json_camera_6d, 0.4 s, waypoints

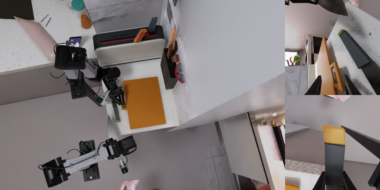R -122 293 1275, 3 27 96, -93 36 -7, 29. L -119 45 1353, 46 86 21, -45 2 89, 39. Camera 1382, 0 -20 -98
{"right": {"position": [-0.122, 0.293, 1.275], "rotation": [0.367, 0.891, -0.265, -0.930, 0.361, -0.073], "gripper": 0.029}, "left": {"position": [-0.119, 0.045, 1.353], "rotation": [-0.763, 0.505, -0.402, -0.453, 0.025, 0.891], "gripper": 0.039}}

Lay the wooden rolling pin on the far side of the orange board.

{"right": {"position": [-0.122, 0.293, 1.275], "rotation": [0.367, 0.891, -0.266, -0.930, 0.361, -0.073], "gripper": 0.000}, "left": {"position": [-0.123, 0.026, 1.322], "rotation": [-0.466, 0.562, -0.683, -0.708, 0.227, 0.669], "gripper": 0.040}}
